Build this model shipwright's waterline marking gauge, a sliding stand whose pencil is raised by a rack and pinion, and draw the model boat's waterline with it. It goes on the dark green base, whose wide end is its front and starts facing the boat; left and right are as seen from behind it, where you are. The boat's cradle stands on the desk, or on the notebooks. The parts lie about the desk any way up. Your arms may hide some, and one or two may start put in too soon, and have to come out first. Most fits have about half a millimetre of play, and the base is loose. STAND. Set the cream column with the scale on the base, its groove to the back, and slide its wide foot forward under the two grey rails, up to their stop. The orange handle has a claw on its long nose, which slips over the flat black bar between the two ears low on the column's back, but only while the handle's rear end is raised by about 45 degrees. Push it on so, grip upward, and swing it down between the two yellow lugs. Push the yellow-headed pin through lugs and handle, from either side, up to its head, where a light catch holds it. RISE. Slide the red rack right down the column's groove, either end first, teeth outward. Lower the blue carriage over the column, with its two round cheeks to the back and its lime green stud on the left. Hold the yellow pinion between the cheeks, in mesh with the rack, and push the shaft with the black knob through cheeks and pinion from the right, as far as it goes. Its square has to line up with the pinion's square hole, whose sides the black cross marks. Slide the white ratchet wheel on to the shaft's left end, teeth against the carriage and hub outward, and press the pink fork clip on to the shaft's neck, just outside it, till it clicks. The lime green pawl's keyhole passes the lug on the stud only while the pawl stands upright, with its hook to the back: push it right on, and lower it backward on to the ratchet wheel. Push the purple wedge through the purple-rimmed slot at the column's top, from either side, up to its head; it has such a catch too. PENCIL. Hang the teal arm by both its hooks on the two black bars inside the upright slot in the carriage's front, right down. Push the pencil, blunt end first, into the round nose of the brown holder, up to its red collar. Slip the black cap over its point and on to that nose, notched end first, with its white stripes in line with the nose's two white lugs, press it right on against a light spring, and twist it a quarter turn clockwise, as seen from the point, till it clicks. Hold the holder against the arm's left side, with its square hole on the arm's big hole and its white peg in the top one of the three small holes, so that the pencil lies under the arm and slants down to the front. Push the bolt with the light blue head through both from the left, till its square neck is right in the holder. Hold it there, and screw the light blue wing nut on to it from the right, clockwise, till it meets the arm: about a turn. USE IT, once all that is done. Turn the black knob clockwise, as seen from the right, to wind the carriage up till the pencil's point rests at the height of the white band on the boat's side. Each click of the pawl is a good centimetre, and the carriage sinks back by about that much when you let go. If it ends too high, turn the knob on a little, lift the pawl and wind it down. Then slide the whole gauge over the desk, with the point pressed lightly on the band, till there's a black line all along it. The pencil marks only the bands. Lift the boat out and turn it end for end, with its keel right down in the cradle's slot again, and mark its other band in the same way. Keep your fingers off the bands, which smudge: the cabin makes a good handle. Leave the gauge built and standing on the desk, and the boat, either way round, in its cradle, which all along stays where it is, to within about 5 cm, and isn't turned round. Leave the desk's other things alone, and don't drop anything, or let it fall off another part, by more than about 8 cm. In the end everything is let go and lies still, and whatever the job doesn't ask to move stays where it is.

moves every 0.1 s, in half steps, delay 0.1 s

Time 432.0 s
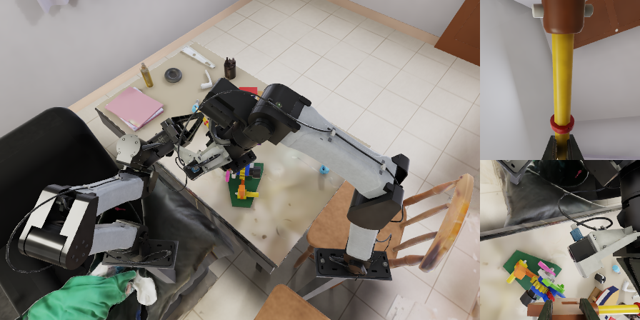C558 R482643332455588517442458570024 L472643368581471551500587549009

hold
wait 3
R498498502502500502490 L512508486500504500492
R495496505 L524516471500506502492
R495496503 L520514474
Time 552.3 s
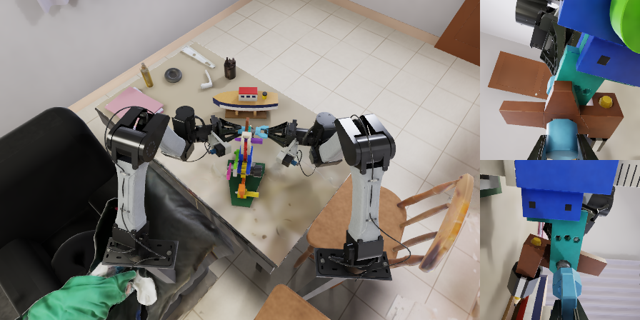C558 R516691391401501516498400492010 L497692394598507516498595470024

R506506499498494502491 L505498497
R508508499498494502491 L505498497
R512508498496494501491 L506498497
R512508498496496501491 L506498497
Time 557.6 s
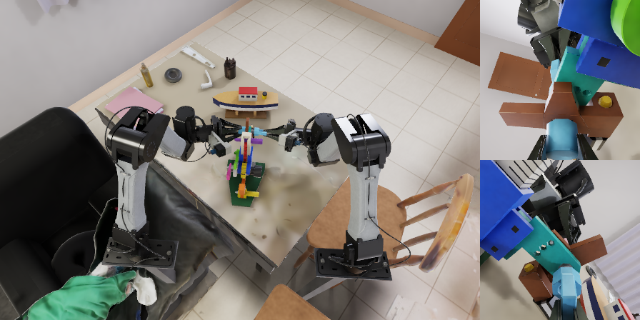C558 R515692391401499512509426566010 L498692393599507515498595470024

R503504496492500503491
R503502496
R501504496
R501502496
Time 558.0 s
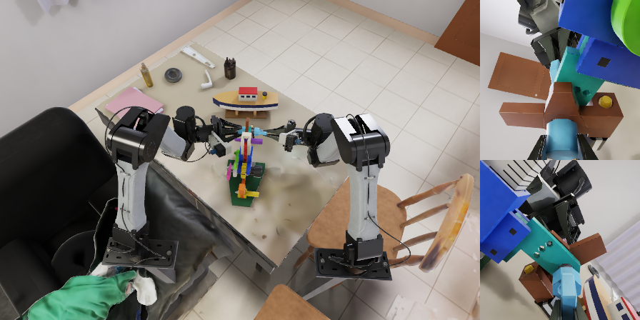C558 R515692391401498512510428568010 L498692393599507515498595470024

R501502496
R500502498
R500502498
hold
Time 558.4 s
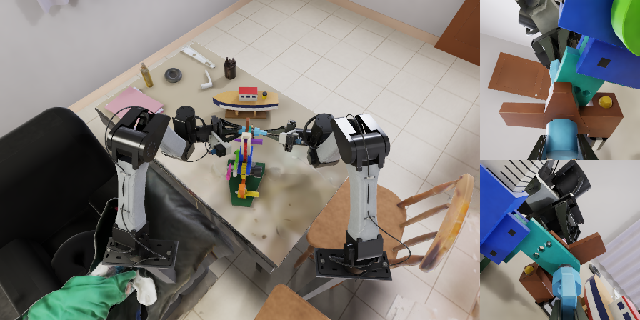C558 R515692390401498512510428569010 L498692393599507515498595470024

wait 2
R500502498484500502491
R500502498467498504491
R500502498455498504491
R500502498449498505491
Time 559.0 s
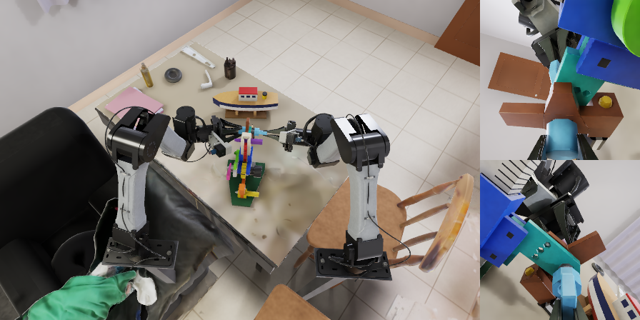C558 R515692390401498513511436576010 L498692393599507515498595470024

R498502498445498506491
R498502498440498508491
R498502498440498508491
R498502498440498508491
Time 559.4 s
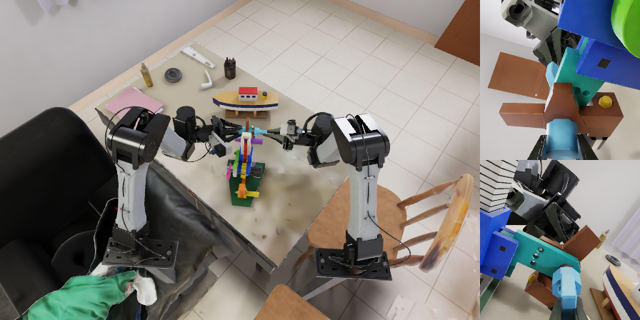C558 R515691391401497513513459590010 L498692393599507516498595470024

R498502498441498506491
R498502498441498506491
R498500498441498506491
R498500498440498508491
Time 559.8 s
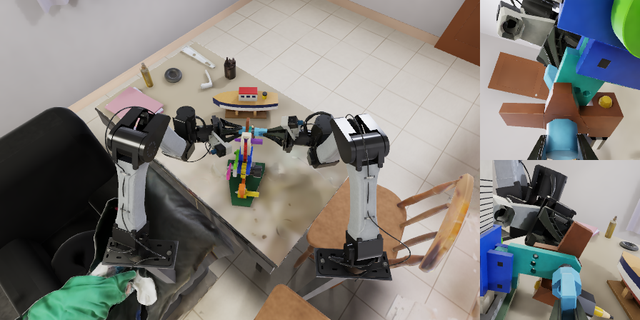C558 R515691391401497513513485598010 L498692393599507516498595470024

R498500498440498508491
R498500498438498508491
R497502495440498508491
R497500495441498506491
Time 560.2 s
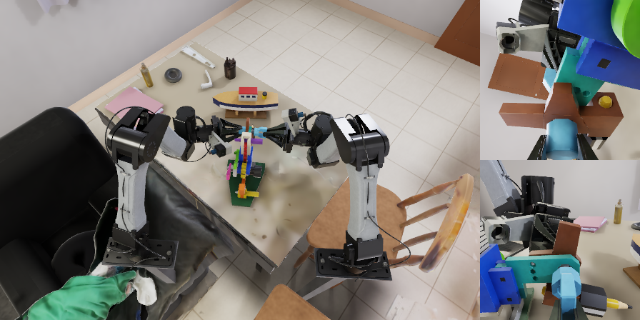C558 R515691391401497513513514598010 L498692393599507516498595470024

R498500498441498506491
R496500497441498506491
R496498497440498508491
R497496495440498508491
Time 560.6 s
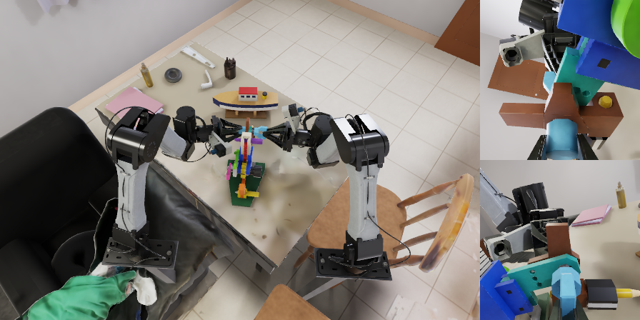C558 R515691391401497514512540591010 L498692393599507516498595470024

R497500495438498508491
R497500495441498506491
R497498495441498506491
R497498495441498506491
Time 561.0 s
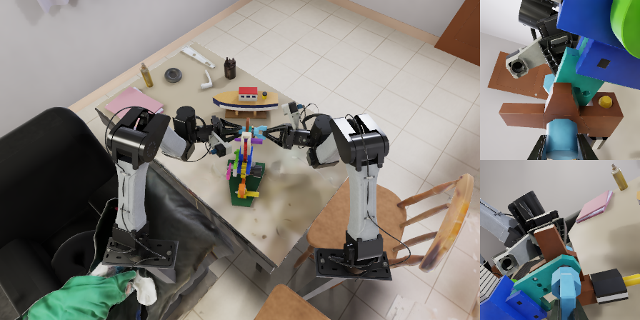C558 R515691391401497514509564576010 L498692393598507516498595470024

R497496495440498508491
R497496495440498508491
R497498495440498508491
R497498495441498506491
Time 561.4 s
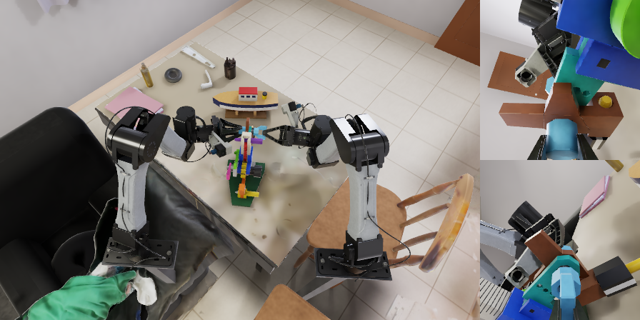C558 R515691391401497514506584555010 L498692393598507516498595469024

R497498495441498506491
R497496495443498506491
R497496495443498506491
R497496495443498506491
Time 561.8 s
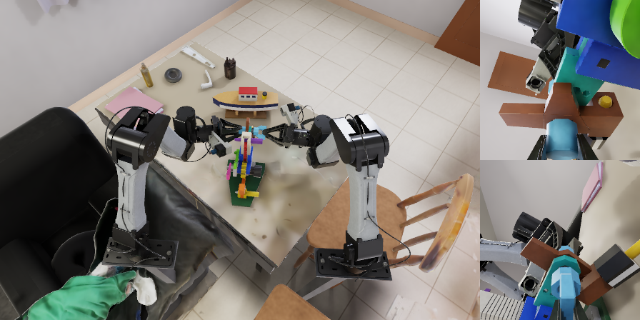C558 R515692392401498515502595530010 L498692393598507516498595469024

R497496495440498508491
R497494495440498508491
R497496495441498506491
R497496495441498506491
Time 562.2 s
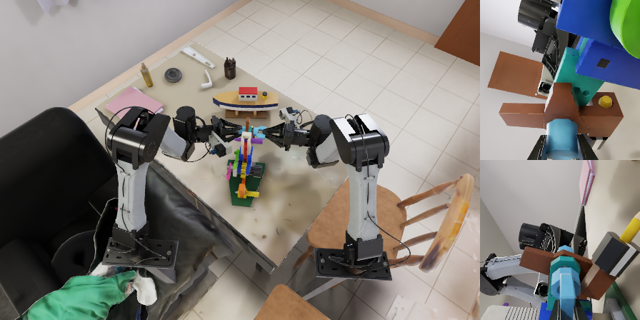C558 R515692392401498515498600502010 L498692393598507516498595469024

R497494495443498506491
R497496495443498506491
R497496495459500504491
R497494495473500502491
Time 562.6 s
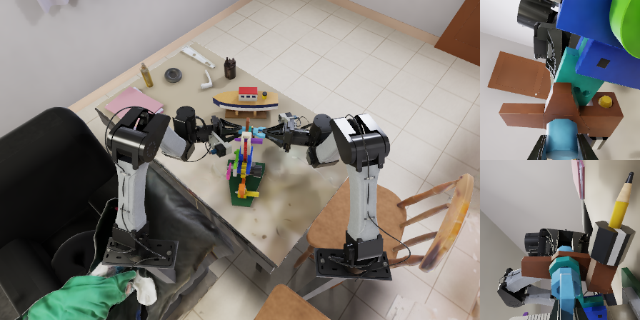C558 R515692392401498515495597476010 L498692393598507516498595469024

R497496495486500502491
R499496496492500501491
R499496496
R499496496
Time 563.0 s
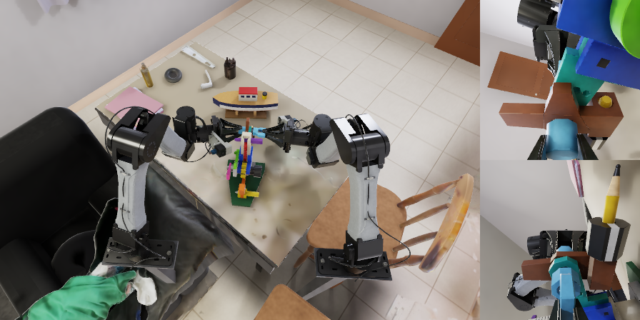C558 R515692392401498515494595470010 L498692393598507516498595470024

R499496496
R498496498
R498496498
R498496498
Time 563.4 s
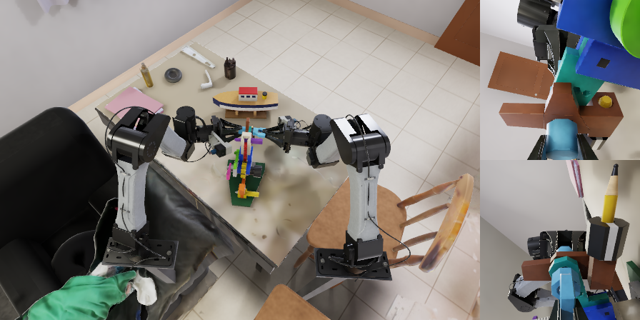C558 R515692392401499516494595469010 L498692393599507516498595470024

R498496498
R498496498
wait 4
R498500500
R498500500500500500491
R498500500500500500540
R498502500500500500540
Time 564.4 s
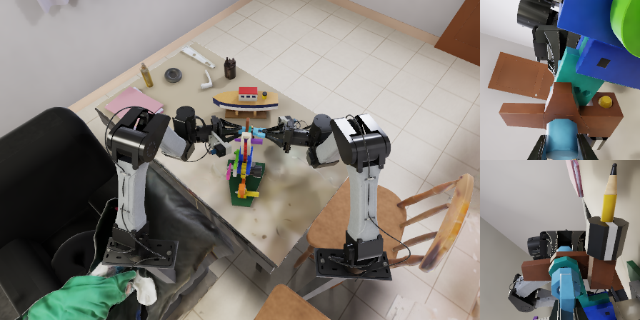C558 R514692391401499515494595468024 L498691393599507515498595470024

R500498500502500500536 L499502504
R509496507504504501512 L499506506
R511496510504504501505 L499506506
R509496507 L499506506
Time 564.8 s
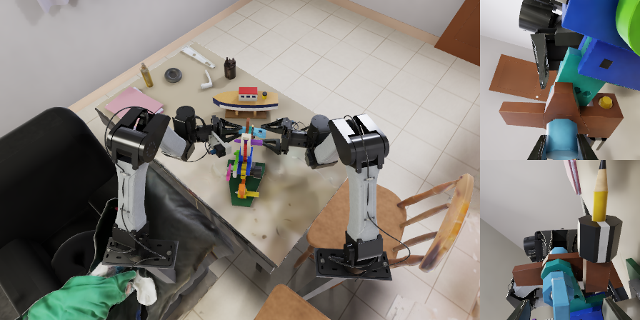C558 R513693390401499514495594467059 L498691393599506514498596471024

R505496505 L499506506
R505496505 L499504506
R501496506504504501500 L499504506
R495496505506506501500 L499504506
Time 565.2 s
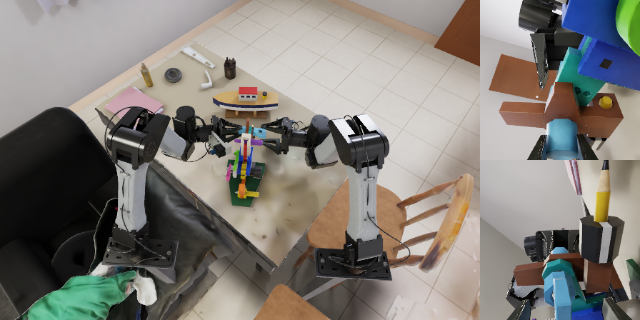C558 R513692391401499515494595469059 L498691393599506514498595470024

R495498505549506495500 L499504504
R496500501591504486500 L499504504
R496504499622504479500 L499504504
R496506497639504475500 L499504504
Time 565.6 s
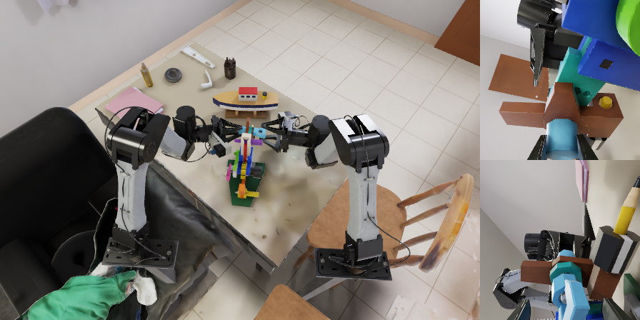C558 R513691392402498517498600503059 L498691393599507514498595470024

R496506497647504474500 L499504504
R496506497651502472500 L499504504
R496506497655502471500 L499502504
R496506497655502471500 L497502504
